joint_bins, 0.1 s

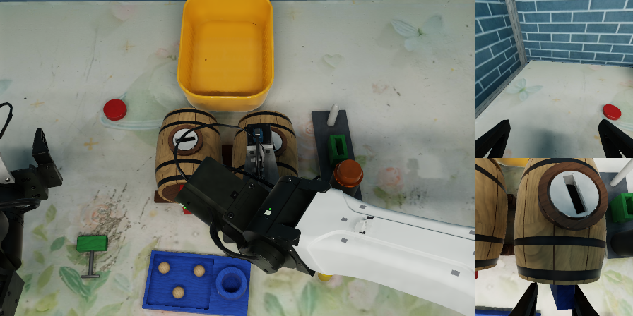R joints 58 102 68 -37 30 49, 278 -28 84, 56 -4 -83, 3 -100 6, 33. L joints -2 88 10 69 -14 -1, 354 334 122, 96 21 -17, 21 -98 -2, 92. Camera 11 4 730, 46 0 -89, 0 -100 0

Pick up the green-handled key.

128 128 129 127 128 128 94 128 128 128 128 128 128 255
